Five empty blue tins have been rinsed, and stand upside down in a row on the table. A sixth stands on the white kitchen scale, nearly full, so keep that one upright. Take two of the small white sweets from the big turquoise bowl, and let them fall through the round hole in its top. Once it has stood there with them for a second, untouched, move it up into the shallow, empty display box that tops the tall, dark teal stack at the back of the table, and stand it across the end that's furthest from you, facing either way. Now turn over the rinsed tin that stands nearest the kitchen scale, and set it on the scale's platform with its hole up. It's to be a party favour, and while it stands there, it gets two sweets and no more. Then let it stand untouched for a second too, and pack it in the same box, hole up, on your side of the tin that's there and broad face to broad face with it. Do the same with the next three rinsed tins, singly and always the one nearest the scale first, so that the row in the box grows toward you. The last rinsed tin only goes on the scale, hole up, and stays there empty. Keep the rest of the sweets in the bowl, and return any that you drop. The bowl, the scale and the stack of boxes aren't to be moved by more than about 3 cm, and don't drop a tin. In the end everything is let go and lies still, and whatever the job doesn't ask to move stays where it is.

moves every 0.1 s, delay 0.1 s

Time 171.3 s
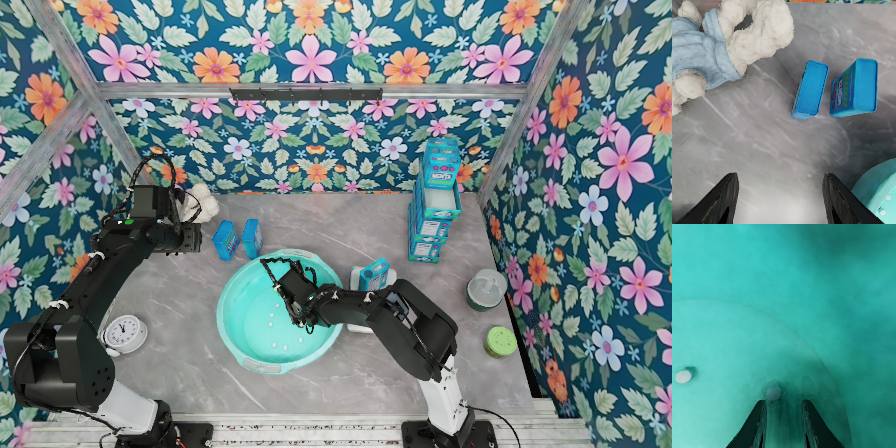C550 R478722363484584551594496535026 L406678386500583556600500500060

R490503506501497506500
R489499507501498506500
R490499506501498505500
R491499506501498505500
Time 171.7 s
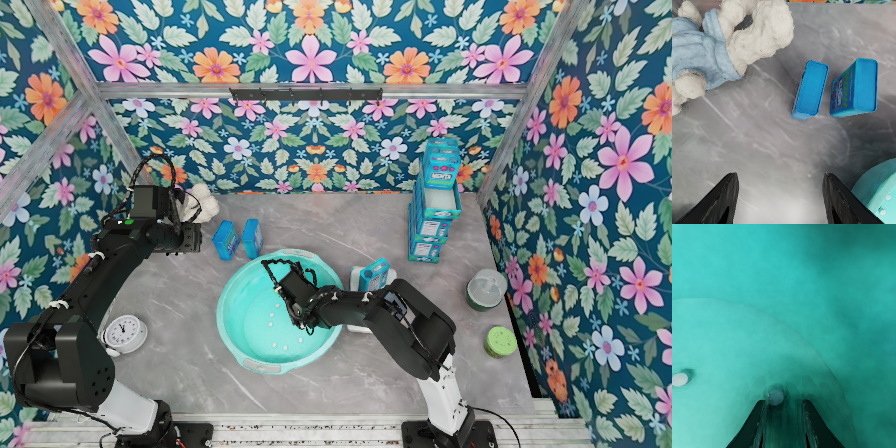C550 R478723363483584552593497535026 L406678386500583556600500500060

R492499506501498505500
R492499505501498504500
R493499504500498503500
R495499502
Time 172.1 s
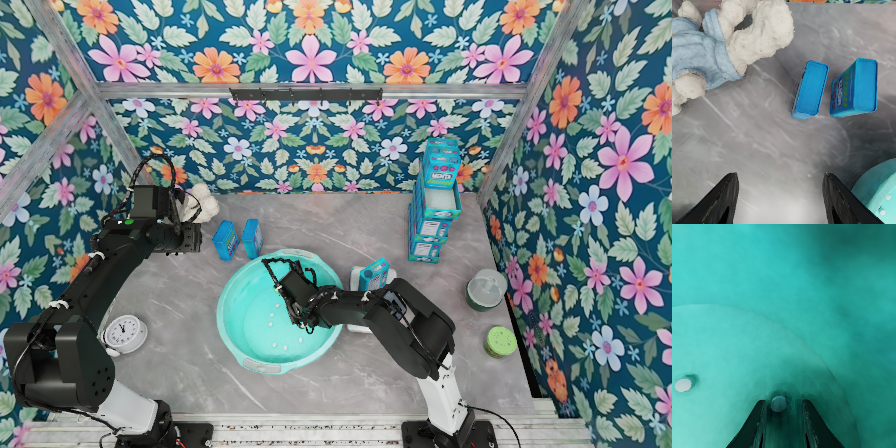C550 R477723364481583552593499536026 L406678386500583556600500500060

R496499501
R498499501
R498499501
hold
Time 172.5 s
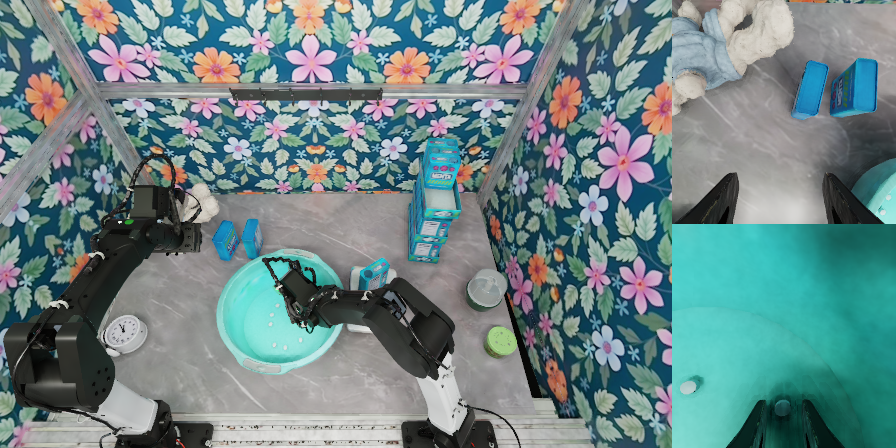C550 R476723364479583552593500537026 L406678386500583556600500500060

hold
hold
hold
hold
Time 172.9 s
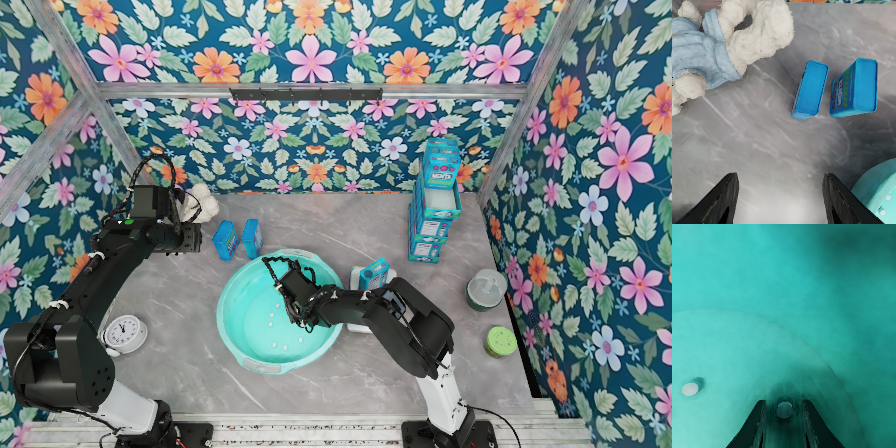C550 R475723364479583552593500537026 L406678386500583556600500500060

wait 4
R501499500500500500479
R501499500501501500479
R501499500501501500491
hold
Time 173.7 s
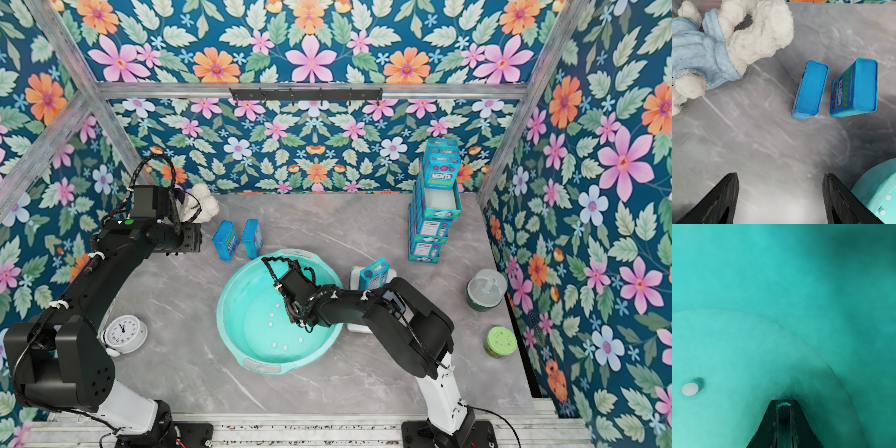C550 R475723364479583551593500537010 L406678386500583556600500500060

R501493500
R501487500501500501500
R503468500
R505449500502499501491
R508427501503499502491
R510413504505498504491
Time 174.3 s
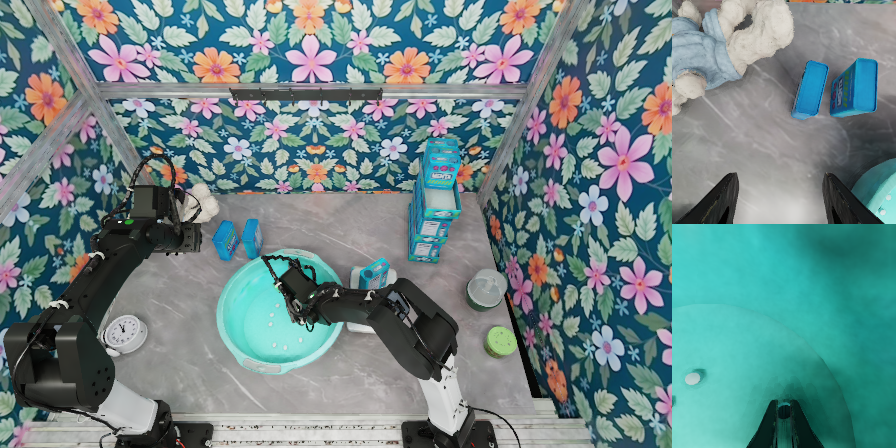C550 R477719363481584550593499538010 L406678386500583556600500500060

R519413504504498503491
R528422502502498501491
R541436500501497499491
R549444498500496499491
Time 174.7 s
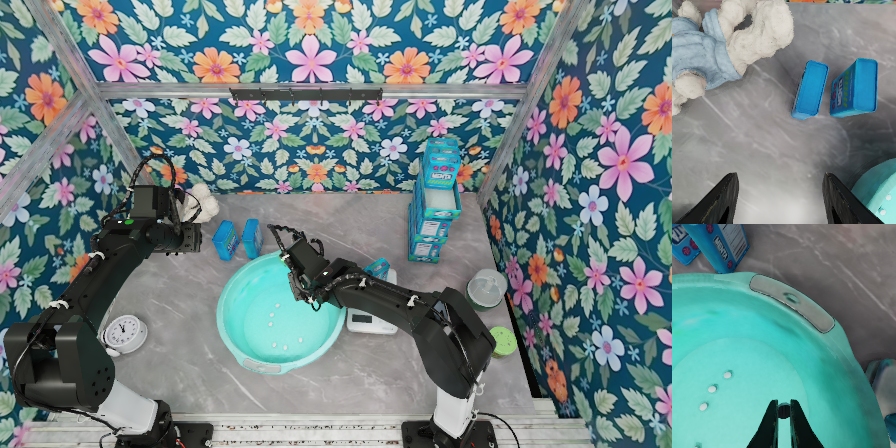C550 R482693367477580555593501537010 L406678386500583556600500500060

R551458497500496499491
R547468497501495500491
R542478496501495501491
R528489494500494500491
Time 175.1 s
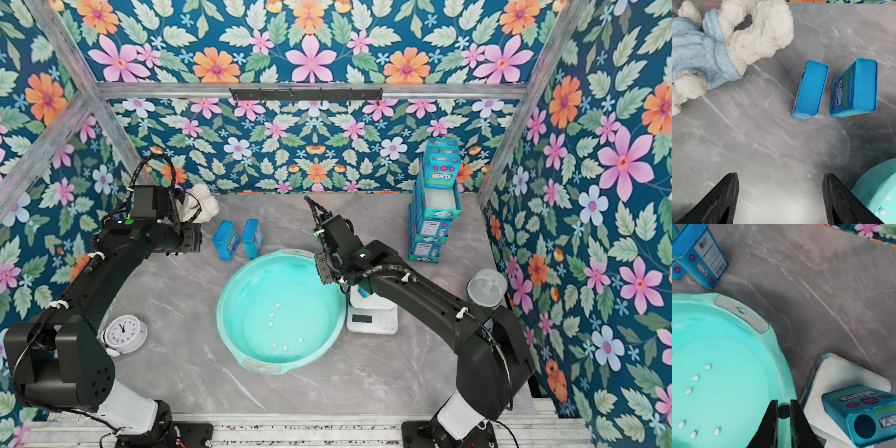C550 R498679369478579557593500537010 L406678386500583556600500500060

R528496495500494500491
R530498497500494501491
R535499498501495502491
R526494499503496503491
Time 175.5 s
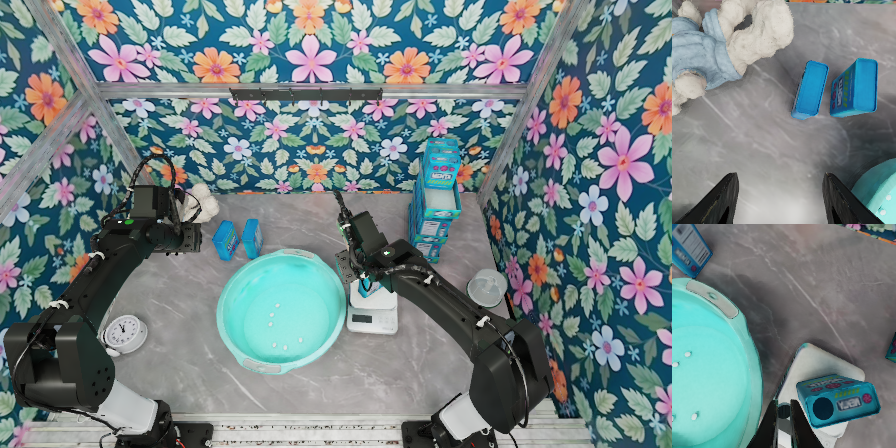C550 R510680369479581554592499538010 L406678386500583556600500500060

R514498498504495503491
R507502498504494503491
R506505500504495503491
R507502502504496504491
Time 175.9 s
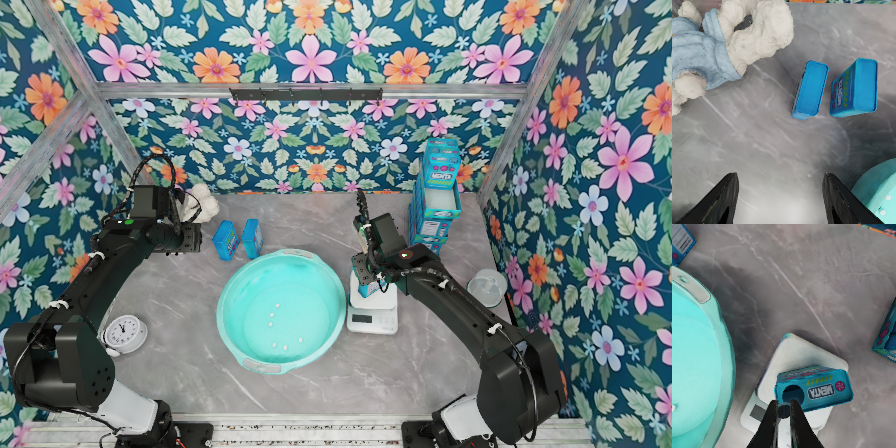C550 R517683369479582553592498540010 L406678386500583556600500500060

R504497503506497504491
R500493503506497504491
R498493502506497504491
R497495502505497504491
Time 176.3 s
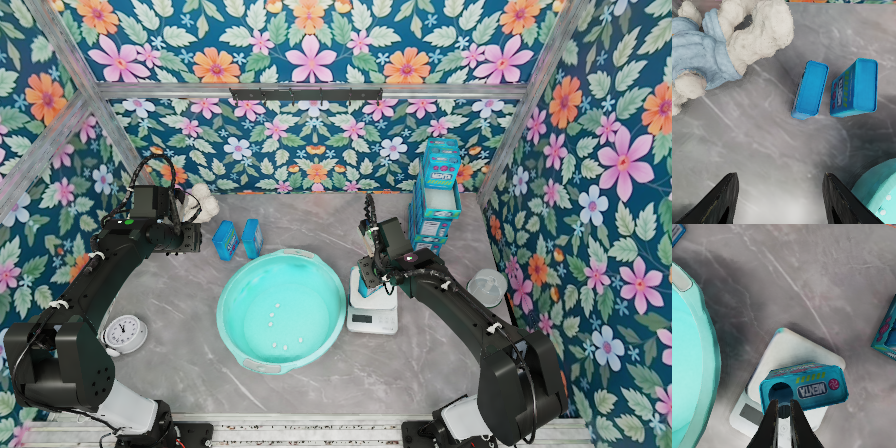C550 R520686369478582553591498540010 L406678386500583556600500500060

R497498501505498504491
R497499501505498504491
R497497501505498504491
R496493502505498504491
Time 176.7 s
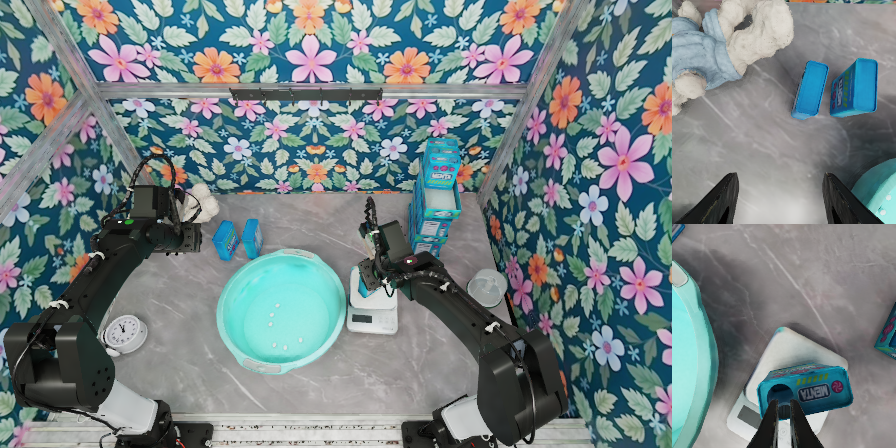C550 R520689369477582553591499541010 L406678386500583556600500500060

R497490503505499504491
R496489502505499504491
R497490501504499503491
R497490501504499503491
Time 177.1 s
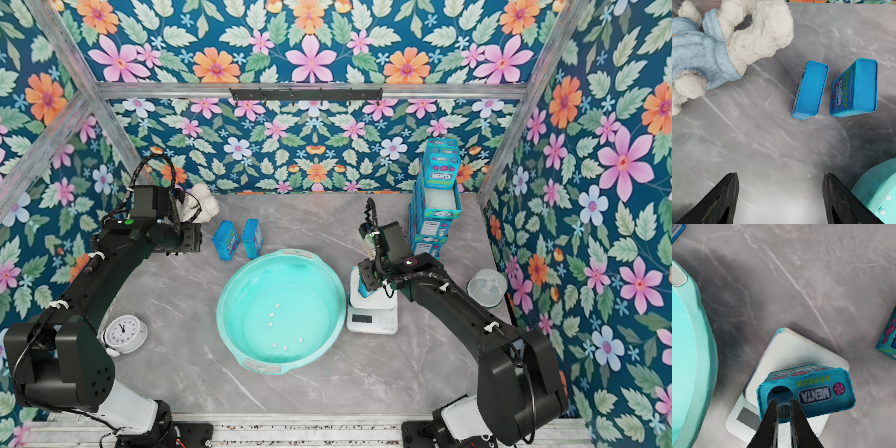C550 R520689369477581553591499541010 L406678386500583556600500500060

R498492501504499503491
R498494501503499502491
R499498500
hold
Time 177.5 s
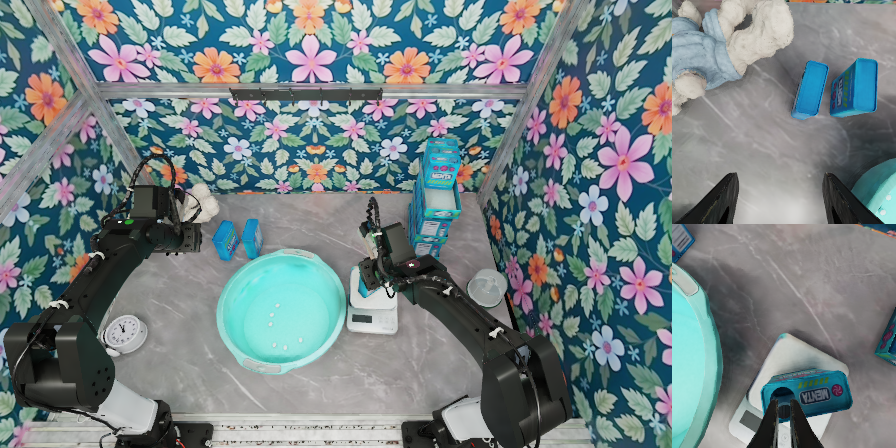C550 R520687369474579556591500542010 L406678386500583556600500500060

hold
hold
hold
R500501500499500500517
R500500500499500500517
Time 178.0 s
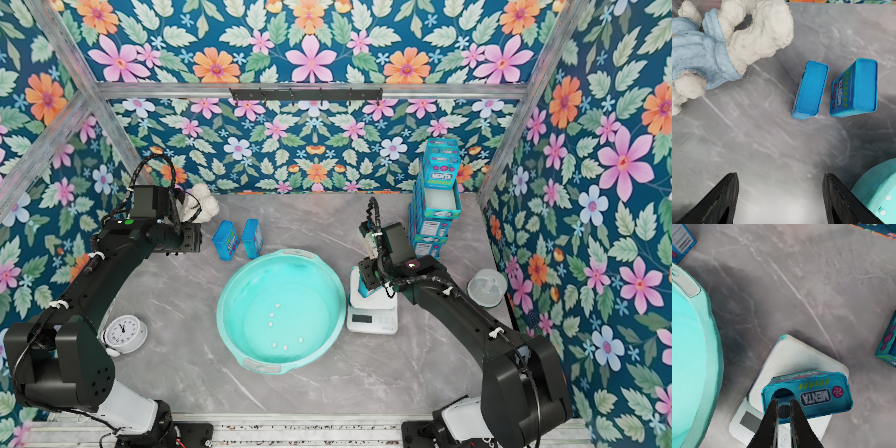C550 R519687369474579556591500542011 L406678386500583556600500500060

R500500500499500500514
hold
R496497499499498500500
R490493497499496499500
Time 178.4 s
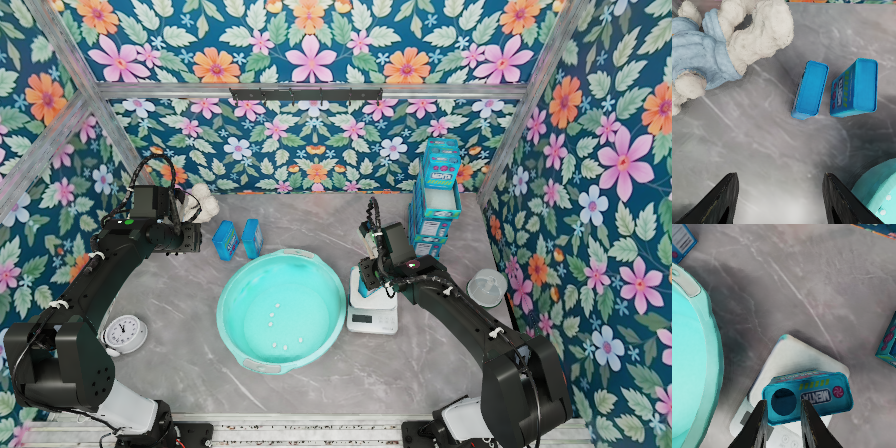C550 R519687369474579556591500542025 L406678386500583556600500500060

R476492495498491498500
R462491495498487498500
R465496495498488498500
R464507493496488497500
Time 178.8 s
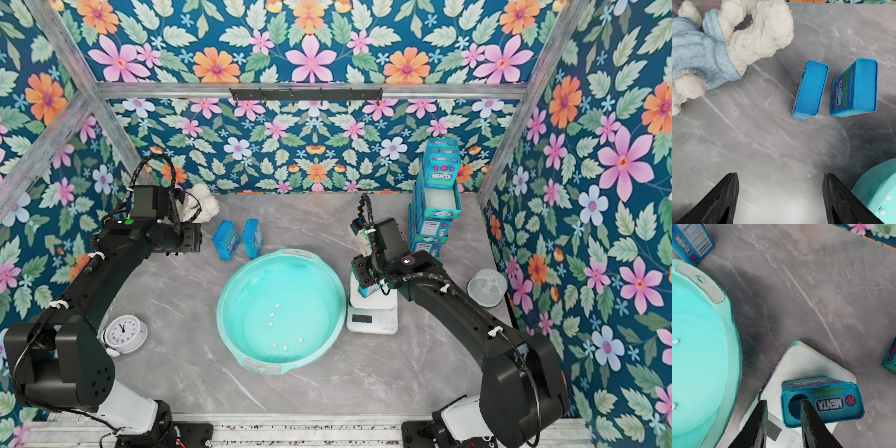C550 R513683369470578554587499549025 L406678386500583556600500500060

R464514492495488496500
R456515492496486496500
R465511494497489497500
R466512494498489497500
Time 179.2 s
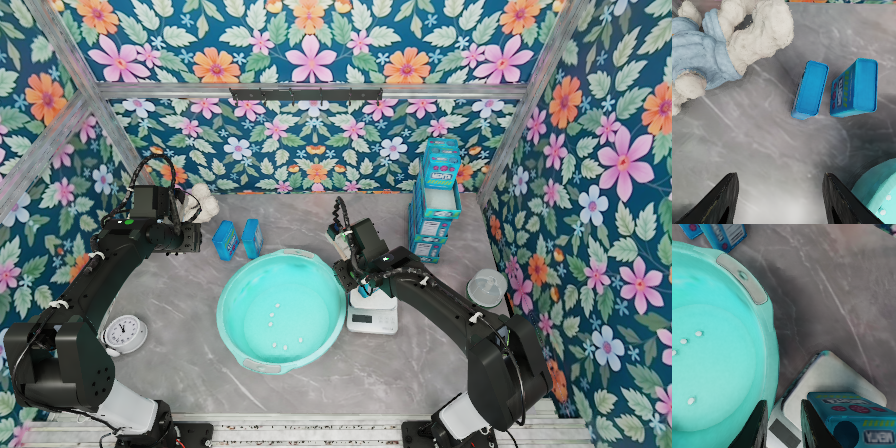C550 R502687367466581547580499560025 L406678386500583556600500500060

R464513496498489497500
R456516495498487497500
R463514496498489498500
R464515496498489498500
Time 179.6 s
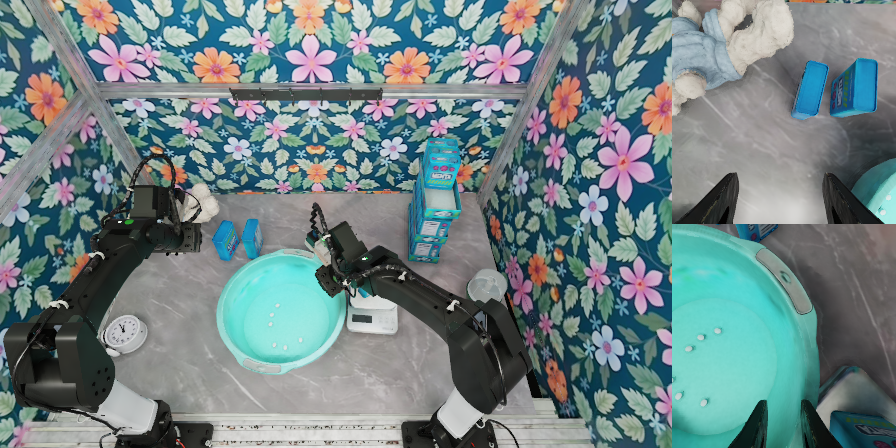C550 R491691365463584541573498569025 L406678386500583556600500500060

R462515498499488499500
R455518497499486499500
R463516495499488499500
R464519495499488499500
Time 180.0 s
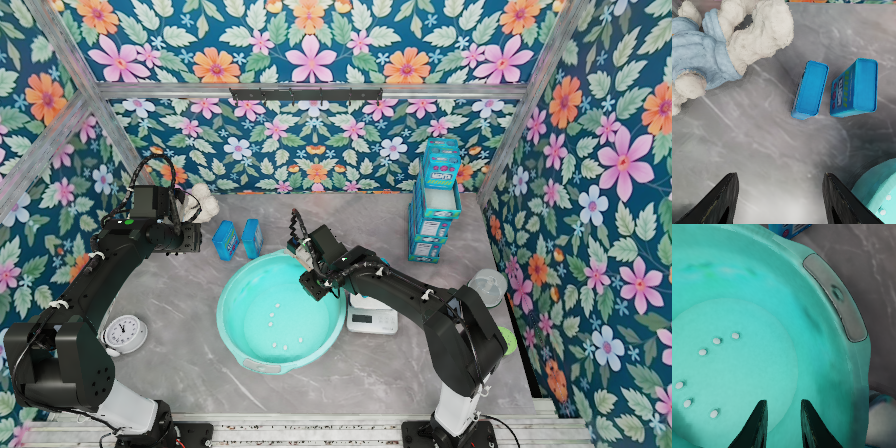C550 R481696364461585535564498577025 L406678386500583556600500500060

R463519496499488499500
R456523497499486499500
R464521496499488499500
R468525495498488499500
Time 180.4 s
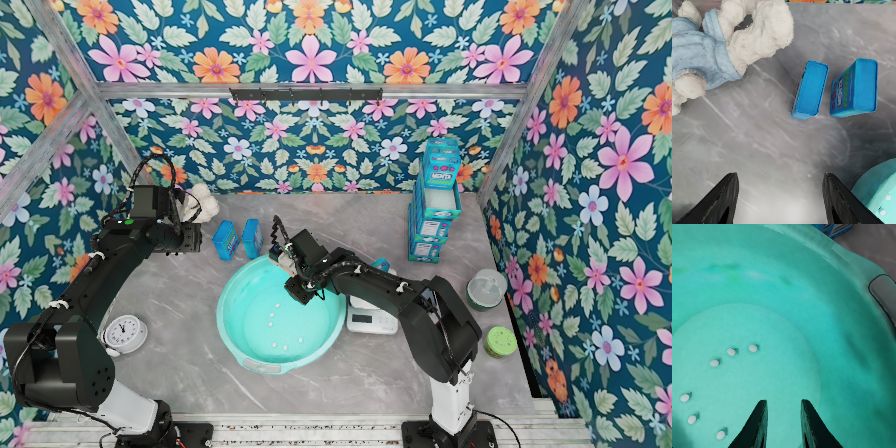C550 R471702363459586529555498583025 L406678386500583556600500500060

R471527495498488499500
R469530496499488499500
R473526494499490499500
R479525494499491499500
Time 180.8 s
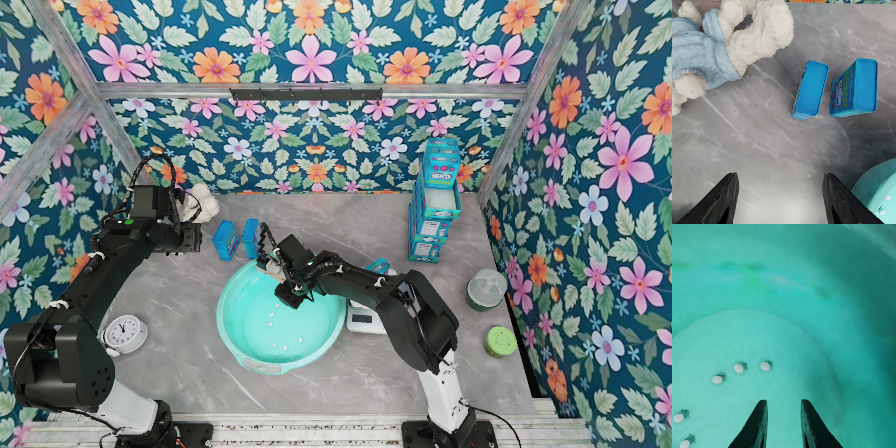C550 R465710363458588523547499588025 L406678386500583556600500500060

R483520497500493500500
R485519498500494500500
R487520497499495500500
R487518497499495500500
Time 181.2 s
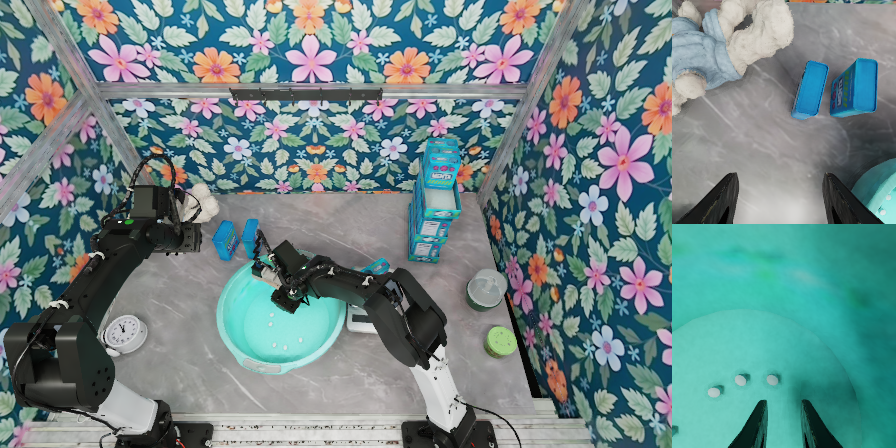C550 R462716362458588520542499591025 L406678386500583556600500500060

R487516496499496500500
R488512497500496501500
R489512496500497501500
R491513496
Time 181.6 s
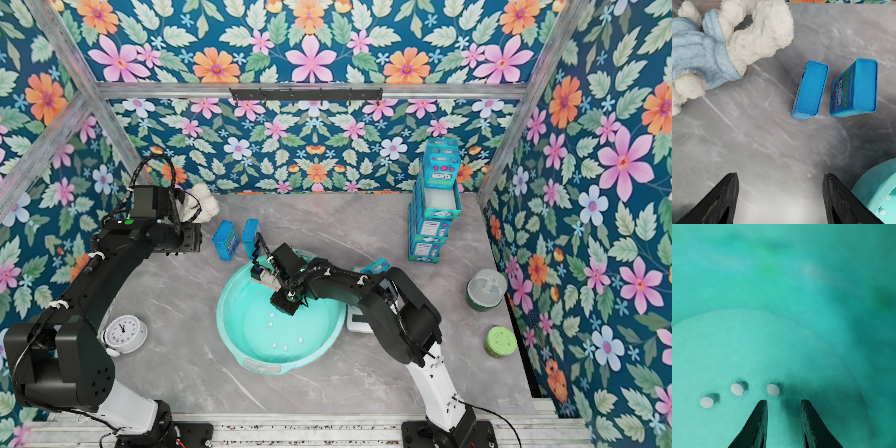C550 R461719362457588520540499592025 L406678386500583556600500500060

R492517495
R494519493498498499500
R496518492497498498500
R496516491497498498500
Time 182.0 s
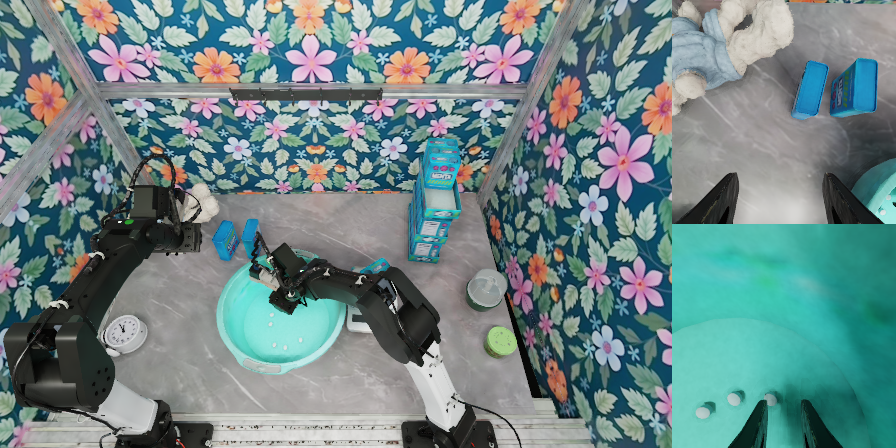C550 R459719363455587521540498592025 L406678386500583556600500500060

R497515491497498498500
R497514491497498498500
R497514492497498498500
R497512492498498498500
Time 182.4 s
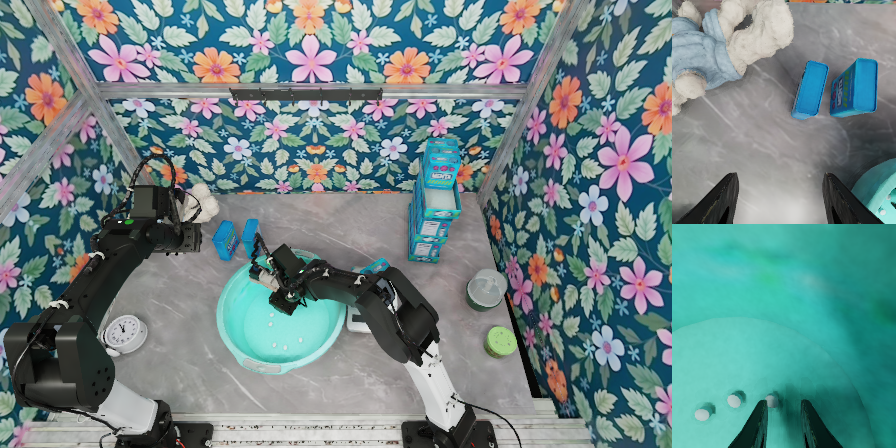C550 R459721363456587520539499592025 L406678386500583556600500500060

R498507495
hold
hold
hold
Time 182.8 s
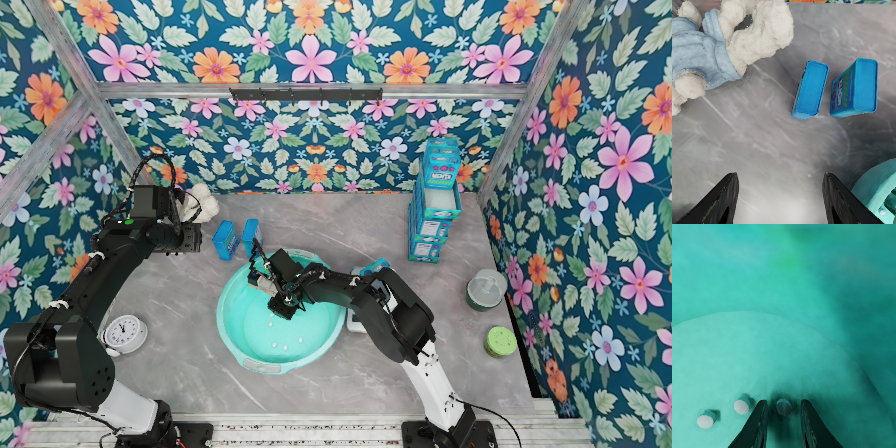C550 R458723361457588518538500593025 L406678386500583556600500500060

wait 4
R500499501500500500480
R500499501500501500480
R500499501500501500491
hold
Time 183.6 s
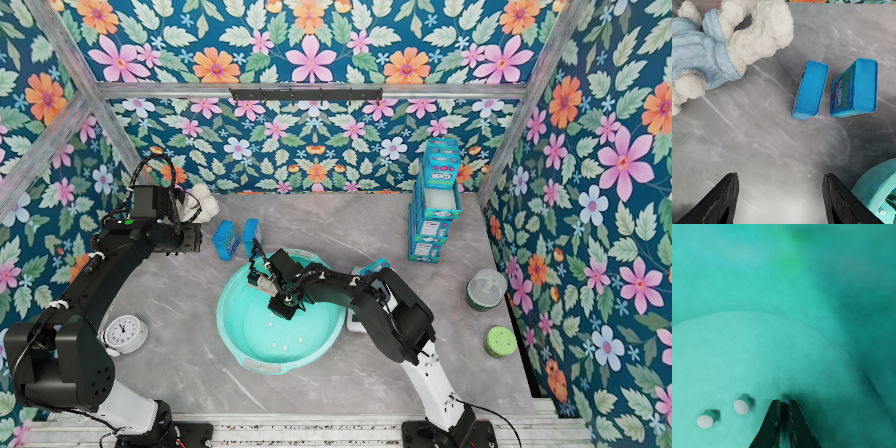C550 R458723361457588518538500593008 L406678386500583556600500500060

R501494501500502501500
R502490501500504501500
R510477503501508502500
R517464505502513502500
R530447506503517503500
R538434508504520504500
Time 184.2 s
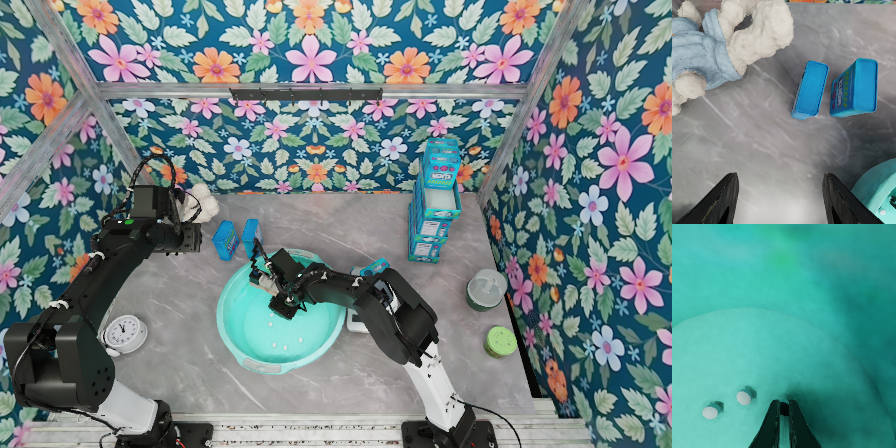C550 R460720360457588520542500591008 L406678386500583556600500500060

R549432510505523504500
R556438511504524503500
R561448508502524502500
R564455507501524501500
